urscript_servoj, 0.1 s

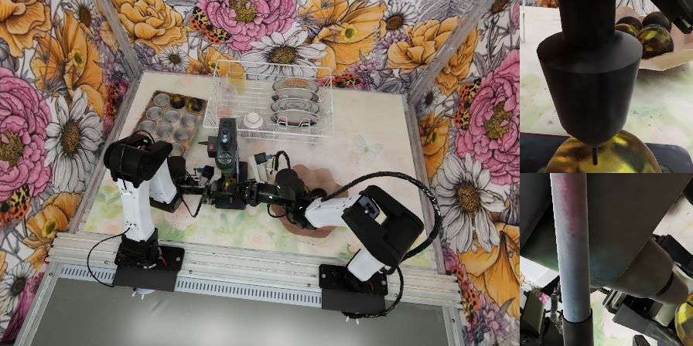R joints 51 96 32 51 -28 46, 204 74 136, 18 96 -21, 58 -27 -77, 30. L joints -12 119 16 78 67 20, 244 98 45, 16 -97 -16, -98 -17 4, 57. Camera -133 -23 895, 46 3 -89, 10 -99 2
servoj([0.8969, 1.6726, 0.5501, 0.8910, -0.4814, 0.8000]) # right
rq_move(172) # right
servoj([-0.2086, 2.0691, 0.2875, 1.3616, 1.1714, 0.3452]) # left
rq_move(98) # left

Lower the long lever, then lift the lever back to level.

servoj([0.8383, 1.7792, 0.5653, 0.8893, -0.5673, 0.5386]) # right
rq_move(186) # right
rq_move(104) # left
